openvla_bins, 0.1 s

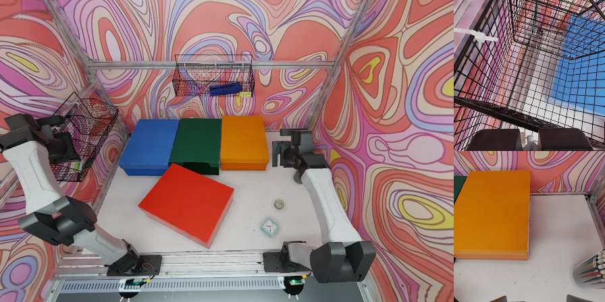R 237 44 779, -2 -15 99, 100 -3 2, 74. L -576 34 716, -15 4 99, 95 -26 16, 0. Camera 866, 0 -64 -77

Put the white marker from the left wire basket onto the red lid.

128 128 128 128 128 128 255 128 129 130 128 128 128 0
